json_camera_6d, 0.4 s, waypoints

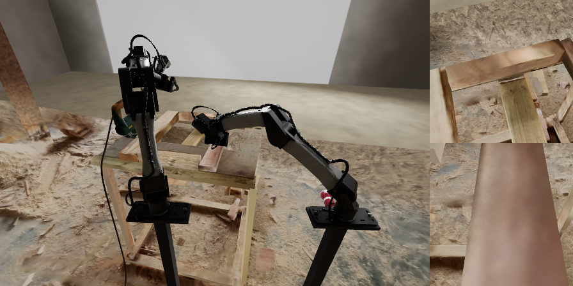R 19 -16 1070, 17 10 98, 98 12 -18, 63. L -217 -265 1006, 43 7 90, 87 25 -43, 94. Camera 1292, 0 -86 -51
{"right": {"position": [0.019, -0.016, 1.070], "rotation": [0.138, -0.987, 0.076, 0.975, 0.122, -0.184], "gripper": 0.063}, "left": {"position": [-0.217, -0.265, 1.006], "rotation": [0.253, -0.966, -0.048, 0.867, 0.248, -0.432], "gripper": 0.094}}

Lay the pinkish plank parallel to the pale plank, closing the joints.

{"right": {"position": [0.016, -0.026, 1.057], "rotation": [0.131, -0.988, 0.077, 0.977, 0.115, -0.180], "gripper": 0.094}, "left": {"position": [-0.217, -0.265, 1.006], "rotation": [0.254, -0.966, -0.048, 0.867, 0.250, -0.432], "gripper": 0.094}}
